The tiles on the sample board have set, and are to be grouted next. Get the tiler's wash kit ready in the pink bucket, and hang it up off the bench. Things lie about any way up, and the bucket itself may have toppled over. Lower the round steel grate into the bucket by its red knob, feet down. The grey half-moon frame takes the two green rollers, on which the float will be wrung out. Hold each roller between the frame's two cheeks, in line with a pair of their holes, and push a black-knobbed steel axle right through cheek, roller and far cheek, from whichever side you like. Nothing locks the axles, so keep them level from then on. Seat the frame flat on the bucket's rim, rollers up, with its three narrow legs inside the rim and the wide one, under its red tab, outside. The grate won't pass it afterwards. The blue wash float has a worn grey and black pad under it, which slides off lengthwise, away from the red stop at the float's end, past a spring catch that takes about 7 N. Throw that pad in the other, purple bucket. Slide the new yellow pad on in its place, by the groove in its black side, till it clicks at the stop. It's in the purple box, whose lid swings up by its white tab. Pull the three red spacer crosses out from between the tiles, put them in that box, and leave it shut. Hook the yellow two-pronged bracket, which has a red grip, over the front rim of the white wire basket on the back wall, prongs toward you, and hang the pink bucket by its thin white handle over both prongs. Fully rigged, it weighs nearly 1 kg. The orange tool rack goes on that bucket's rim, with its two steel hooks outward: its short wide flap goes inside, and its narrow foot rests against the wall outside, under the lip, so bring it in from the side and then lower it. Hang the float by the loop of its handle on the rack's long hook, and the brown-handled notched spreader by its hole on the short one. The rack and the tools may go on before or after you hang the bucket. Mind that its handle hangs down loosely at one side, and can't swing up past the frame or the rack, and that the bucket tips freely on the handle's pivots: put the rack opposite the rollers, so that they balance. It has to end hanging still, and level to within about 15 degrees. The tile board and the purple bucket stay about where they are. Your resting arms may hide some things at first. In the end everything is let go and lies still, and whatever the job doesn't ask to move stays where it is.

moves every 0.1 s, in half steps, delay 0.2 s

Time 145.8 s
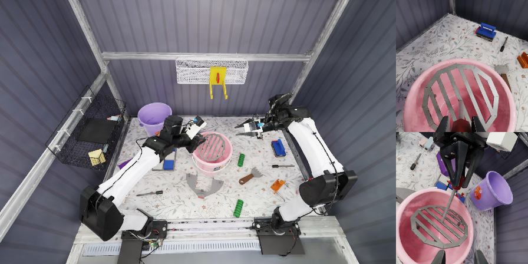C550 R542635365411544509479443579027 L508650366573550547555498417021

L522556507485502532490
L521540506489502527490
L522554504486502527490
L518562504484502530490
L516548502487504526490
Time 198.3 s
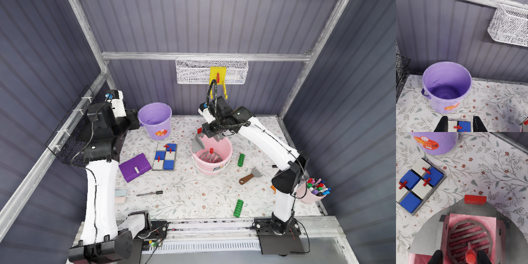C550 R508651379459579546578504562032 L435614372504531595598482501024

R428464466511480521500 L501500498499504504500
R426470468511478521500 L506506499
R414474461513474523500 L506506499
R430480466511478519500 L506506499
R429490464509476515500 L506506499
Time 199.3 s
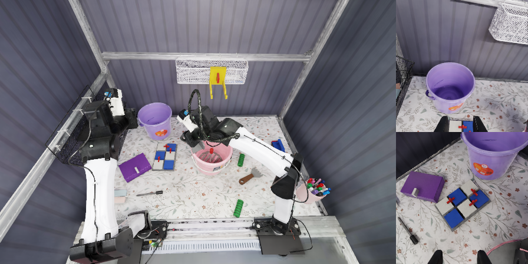C550 R483647365436566539559510580032 L434612372504531595599486501024

R422562464507468498500 L503506500
R433554468507472498500 L503504500
R439558467507472498500 L503504500
R443560466507470498500 L501506498
R438568462507468495500 L500504500
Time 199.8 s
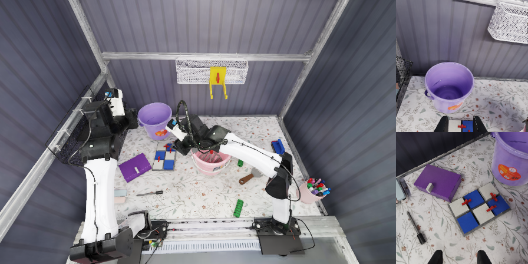C550 R472655358432567530546507589032 L434613372505531595599486500024

R446560468505472497500 L500504500
R450566463505470494500 L503504500
R453568463505470494500 L501504498
R449578458506466492500 L500504500
R457570461505472494500 L500504500
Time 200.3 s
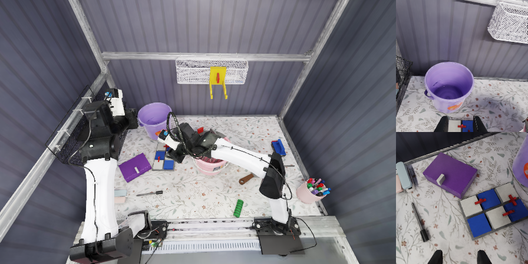C550 R465664353431569522534504594032 L435613372505531595599486500024

R462574458505472494500 L501504498
R463574456505470494500
R460580451505466494500 L500504500
R465570460502472494500 L500504500
R470576454501472493500 L500504500
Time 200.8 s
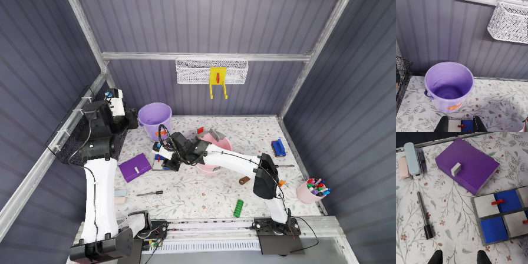C550 R459676347432572514520500598032 L435613372505532595599486500024

R471576449502470494500 L500504500
R470580444502468494500 L500504500
R471590434502464491500
R473590433500466490500
R480578441501470493500 L500504500
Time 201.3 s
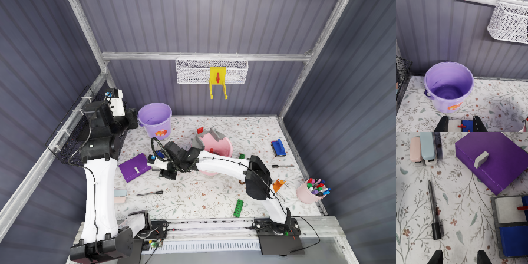C550 R455687339435576505506499600032 L435613372505532595599486500024

R478568450501474496500
R476556459501478498500
R474552465500480500500
R480538474499484502500
R478530480499486502500
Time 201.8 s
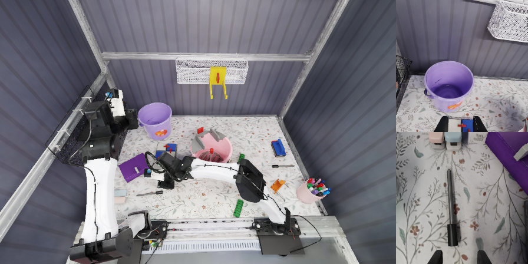C550 R452699330439579497493498600032 L435613372505532595599486500024

R475522483499490504500
R474522485499490504500
R475524483499490504500
R478518486499492504500
R477516487499492504500
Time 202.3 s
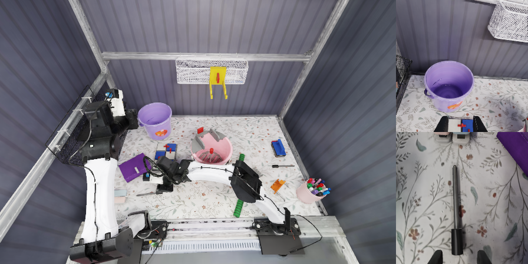C550 R450704329440580495490499599032 L435613372505532595599486500024

R477514487499492504500
R481516485499492504500
R487518485499492502500
R490516484499492502500
R491516485497492500500
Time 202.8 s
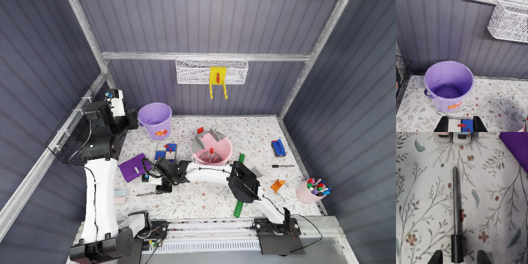C550 R449705329440580495489498599032 L435613372505532595599486500024

R491516485497492500500
R491516485497492500500
R491516485499492502500
R490514487499492502500
R491512488499494502500
R492508491499494502500
R492506491
